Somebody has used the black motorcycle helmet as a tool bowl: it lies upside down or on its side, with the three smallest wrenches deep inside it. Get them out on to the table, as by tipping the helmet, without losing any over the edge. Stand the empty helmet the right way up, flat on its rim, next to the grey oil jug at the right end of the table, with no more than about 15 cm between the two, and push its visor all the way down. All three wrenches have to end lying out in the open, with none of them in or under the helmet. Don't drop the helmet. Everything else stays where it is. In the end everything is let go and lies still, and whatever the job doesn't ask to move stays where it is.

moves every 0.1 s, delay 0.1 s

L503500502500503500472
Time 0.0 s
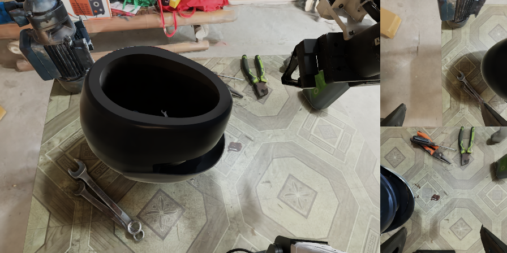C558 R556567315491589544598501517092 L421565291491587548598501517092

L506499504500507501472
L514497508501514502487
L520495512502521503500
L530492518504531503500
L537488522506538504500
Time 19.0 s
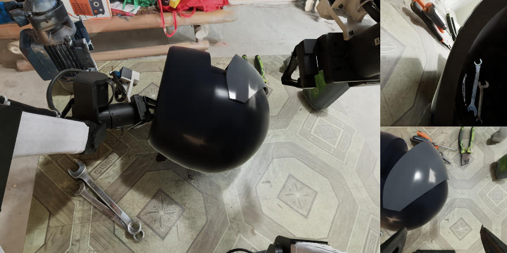C558 R556567315491589544598501517092 L493622335581534548549416477026

L500500500
L502499500
L503499499
L503499499
L503499499
L503499499
L503499499
L503499499
L502499499
L502499499
R500500500500500500460 L502499499501501500525
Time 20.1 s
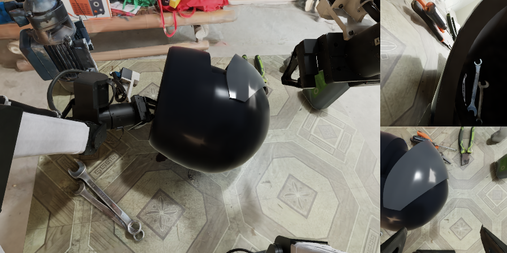C558 R556567315491589544598501517092 L493622335581534548548415478026

R500500500500500500460 L501499499501501500525
R500500500500500500460 L501500500500501500520
R500500500500500500460
R500500500500500500460
R500500500500500500477
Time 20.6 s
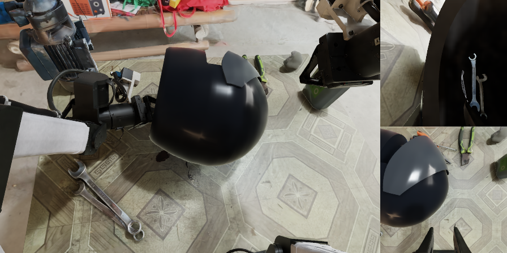C558 R556567315491589544598501517023 L493622335581534547549416476049

hold
hold
hold
hold
L498497500
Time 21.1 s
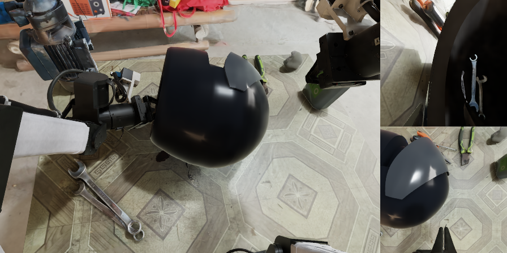C558 R556567315491589544598501517000 L493623335581534547548416477049

L497496499
R502505501498500502500 L490491494
R504510502497501505500 L484486489
R506521504493501511500 L475479484503500500500
R507530506491501516500 L471477479504500500500
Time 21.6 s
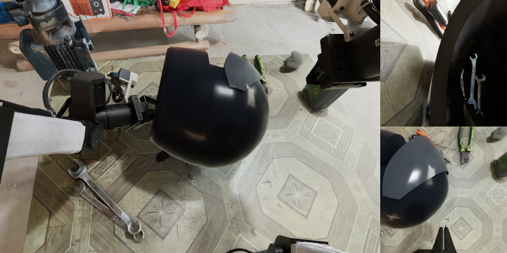C558 R557568315491590543599502516000 L492622334581535546548415480049

R509540509490500522500 L475475483502499499500
R508547512489499528500 L480473489499499497500
R507551513490499532500 L485461494496498495460
R505552514492499535500 L487448499494497493460
R502551514495500537500 L496429505495496492473
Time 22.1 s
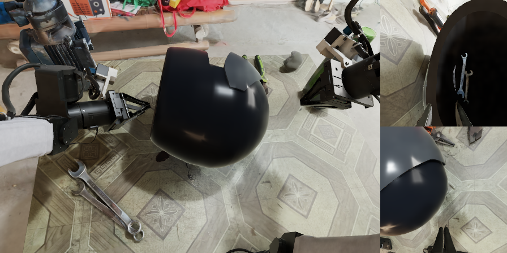C558 R565589317466590526594534504000 L482612328581536547546412489019

R500549515498501538500 L503418506496496492491
R496549515500502539500 L515420503493497493500
R493548516501504540500 L524425501491498494500
R488542515502505537500 L533438499490500495500
R484536515503505534500 L535449500490499497500
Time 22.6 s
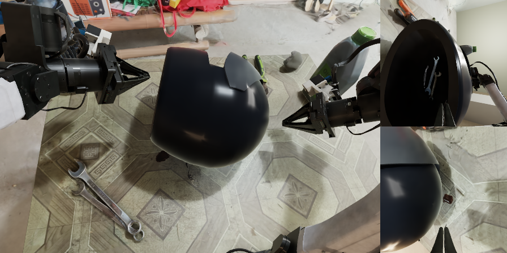C558 R567614321429567519567573492000 L486584329583536543538408503000

R483525514504505528500 L531464500492498498500
R485519513505506524500 L527475502493498499500
R489510511505506518500 L517489504493497500500
R492505509505505513500 L511495506495497501500
R495500508505504508500 L505503508497497501500
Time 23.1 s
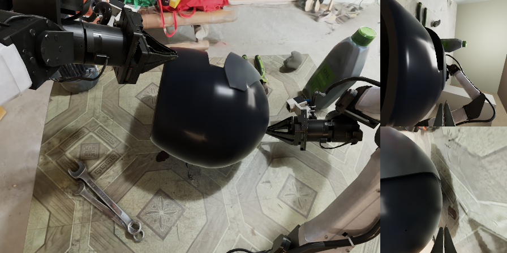C558 R562626324413543522541590487000 L499569327585536537535407511000

R497498506504503506500 L502506507498497502500
R498498504503502504500 L500507507498498502500
R498499503502501504500 L500506507
R498499502502501503500 L501505507
R498499503501501503500 L501505506
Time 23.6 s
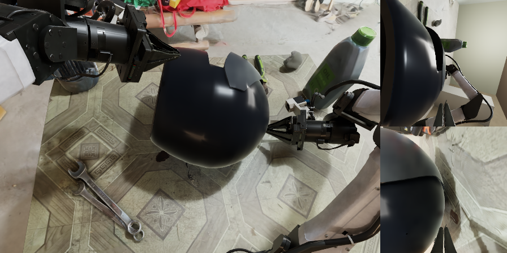C558 R562627325412539525538592489000 L499569328585538537535407514000

R499498502 L500504504
L500502503
L500501502
hold
hold
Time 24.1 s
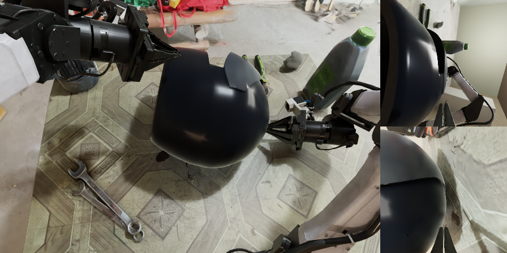C558 R561626326411537526536593489000 L499570329584539538536408515000

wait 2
R496500503500499501500 L501505498
R491499506500498501500 L502511497498501501500
R486498509500497502500 L502520496496501502500
R481496513500495503500 L501528495494501502500
R480496511500495503500 L502535495493501503500
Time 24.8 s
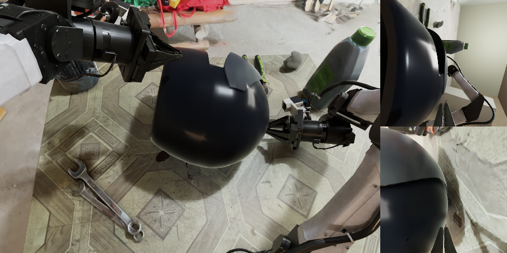C558 R559626326410535524534594489000 L500571329584539537536408515000

R482497507500496502500 L504539495493501503500
R489497504 L503539495493501504500
R494497504 L501537495492500504500
R497498503 L499539494491500504500
R498498503 L499543491489499505500
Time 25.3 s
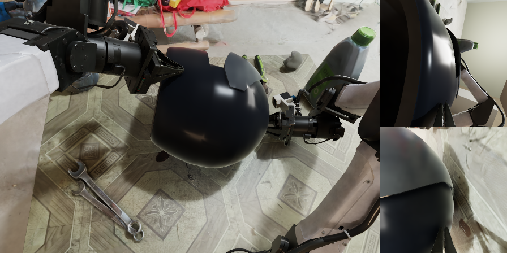C558 R554626328408533520532594491000 L502580329583544534539410520000

R496498503 L496539491488499504500
R493498503499499499500 L493539492487498503500
R487497503500497499500 L485542492484497502500
R481494503501495499500 L477545493482495502500
R473480505505494500500 L465551495478491501500
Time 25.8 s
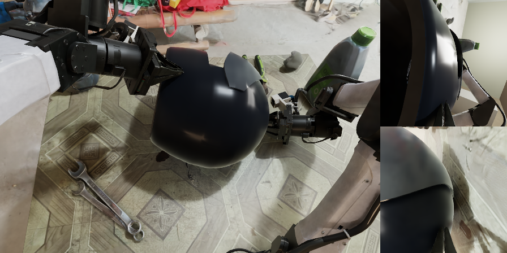C558 R553626328408533520532594490000 L502581329583544534539410521000

R468465507508494501500 L458555498476489501500
R465447508514495501500 L457557497475488500500
R465434509519496501500 L462555495475489498500
R464431508522495500500 L470548492477491496500
R461432504522493501500 L476544490477493494500
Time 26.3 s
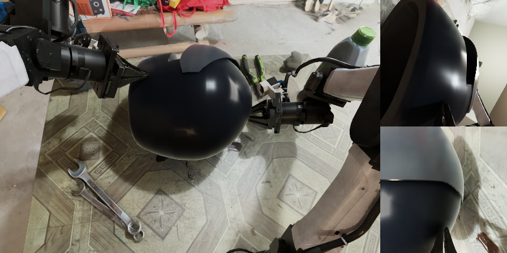C558 R542617331408536514537593504000 L482590333577550540533416543000

R458436500522491501500 L478541488478494492500
R453435498524489501500 L476542489478493492500
R448434498526487501500 L473546491478492492500
R445435497526486502500 L473548492478491493500
R443436498526485503500 L471553493478490495500
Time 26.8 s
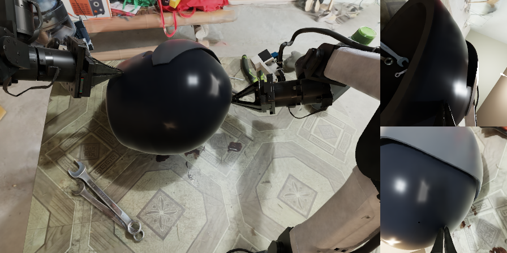C558 R532604332411544513546583530000 L468591335577547543519418554000

R442436498526484505500 L470557494478489497500
R500500500500500500500 L500500500500500500500
R500500500500500500500 L500500500500500500500
R505508501 L506497498
R504505499 L503499497
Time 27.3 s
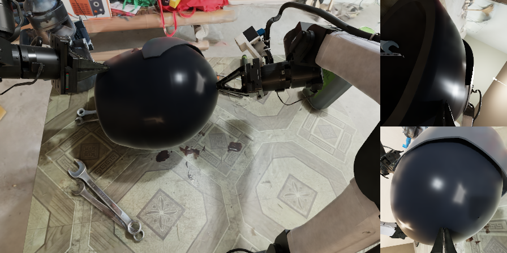C558 R523595333410543511543577547000 L462591337576546547514419556000

R504505499 L502499497
R502505499 L502499497
R502505499 L502499497
R502505498 L502499497
R502505499 L502499497
R502505498 L502499497
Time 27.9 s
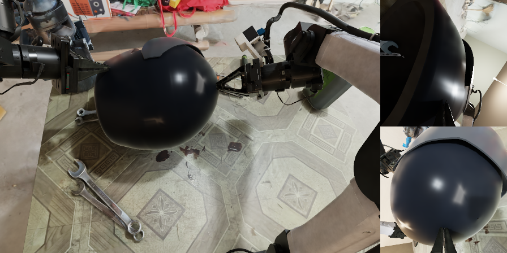C558 R523595333410543511543576549000 L462591337576546547514419556000

R502504499 L502499497
R501503499 L502499497
R501502500 L501500498
R501502500 L501500498
R500502500 L501500498
